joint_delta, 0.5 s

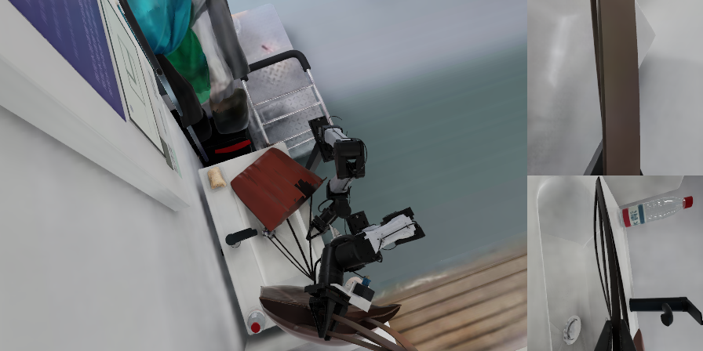R joints 76 125 40 66 47 -64, 223 162 47, 86 46 -22, 29 -10 95, 8. L joints 5 86 109 11 -49 -5, 349 384 649, 48 79 37, 62 -61 49, 15. Camera 431 208 1438, -8 -24 -97, -95 31 0

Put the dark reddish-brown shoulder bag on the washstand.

R498504492487514498492 L500500500500500500485
